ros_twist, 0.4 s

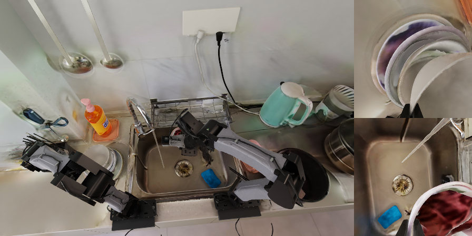R 207 -5 184, 27 35 -90, 96 -10 24, 7. L 174 430 131, 25 -22 -94, 70 -63 34, 5. Camera -141 26 902, 57 -3 -82, -9 -100 -3

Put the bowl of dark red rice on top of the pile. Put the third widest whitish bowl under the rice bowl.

right_twist: {linear: {x: 0.000, y: 0.002, z: 0.000}, angular: {x: 0.00, y: 0.00, z: 0.00}}
right_gripper: {position: 0.000}
left_twist: {linear: {x: -0.001, y: -0.001, z: -0.030}, angular: {x: 0.02, y: 0.01, z: -0.04}}
left_gripper: {position: 0.000}
